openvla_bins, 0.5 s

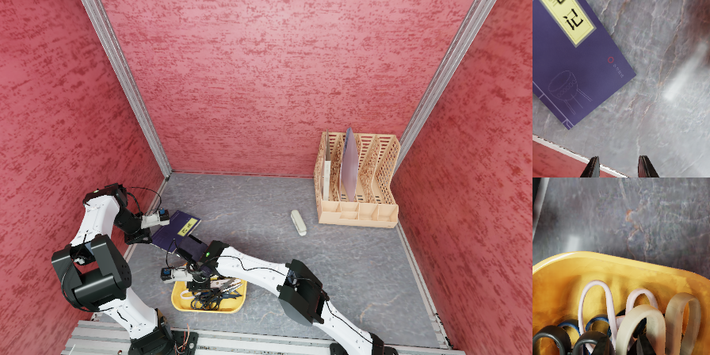R -249 358 755, -48 65 60, -16 -73 66, 19. L -427 219 806, 16 64 75, 45 63 -63, 29. Camera 862, 0 -69 -72

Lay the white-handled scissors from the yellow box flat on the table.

128 128 128 128 128 128 55 128 128 128 128 128 128 82
